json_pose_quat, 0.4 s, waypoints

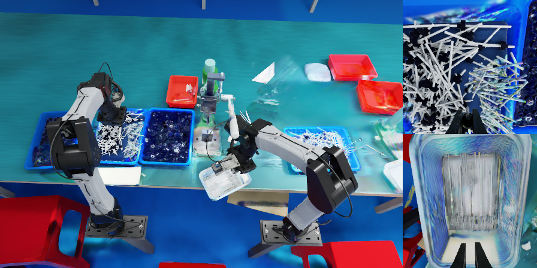R 199 -108 55, -13 18 -98, 89 46 -3, 12. L 378 352 72, 15 -6 -99, -4 -100 6, 13. Camera -165 14 904, 52 1 -85, 3 -100 1
{"right": {"position": [0.199, -0.108, 0.055], "rotation": [0.101, -0.518, -0.848, -0.043], "gripper": 0.012}, "left": {"position": [0.378, 0.352, 0.072], "rotation": [0.030, 0.997, -0.017, 0.074], "gripper": 0.013}}

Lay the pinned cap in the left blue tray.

{"right": {"position": [0.207, -0.089, 0.053], "rotation": [0.086, -0.505, -0.857, -0.053], "gripper": 0.011}, "left": {"position": [0.397, 0.403, 0.039], "rotation": [0.000, 0.998, -0.020, 0.063], "gripper": 0.000}}
